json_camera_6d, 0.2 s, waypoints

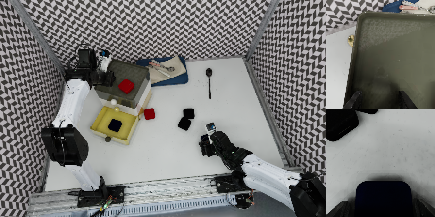R 222 161 973, -23 -16 96, 93 -32 17, 81. L -253 -144 916, 17 -14 98, 96 23 -13, 43. Camera 942, -2 -49 -87
{"right": {"position": [0.222, 0.161, 0.973], "rotation": [-0.279, -0.935, -0.220, 0.933, -0.318, 0.167], "gripper": 0.081}, "left": {"position": [-0.253, -0.144, 0.916], "rotation": [0.202, -0.964, -0.174, 0.965, 0.227, -0.134], "gripper": 0.043}}

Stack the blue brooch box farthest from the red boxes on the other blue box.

{"right": {"position": [0.225, 0.166, 0.970], "rotation": [-0.281, -0.935, -0.217, 0.933, -0.319, 0.166], "gripper": 0.070}, "left": {"position": [-0.253, -0.124, 0.937], "rotation": [0.211, -0.974, -0.080, 0.963, 0.221, -0.151], "gripper": 0.044}}
